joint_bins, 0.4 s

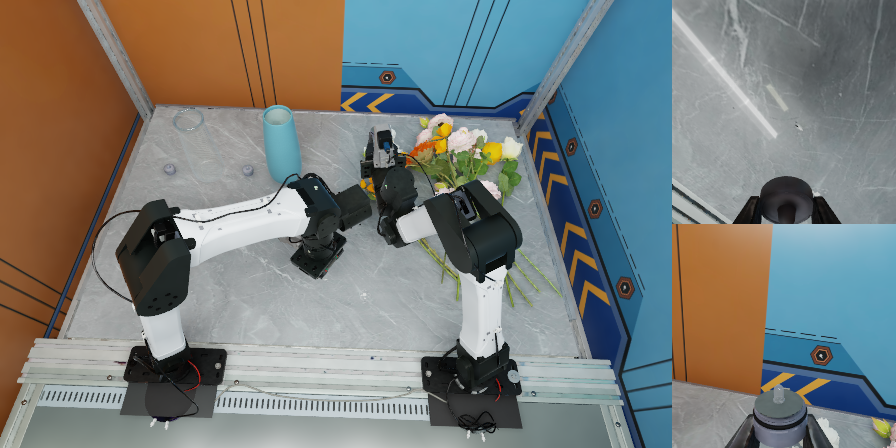R joints 28 120 52 76 18 -9, 495 -103 176, 97 16 15, 15 -98 11, 25. L joints -56 106 85 -68 1 -112, 192 15 92, 0 -3 -100, 83 -56 1, 29. Camera -139 -12 837, 51 0 -86, 3 -100 2

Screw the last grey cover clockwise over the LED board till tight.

149 141 135 134 127 128 0 161 113 130 113 133 124 42
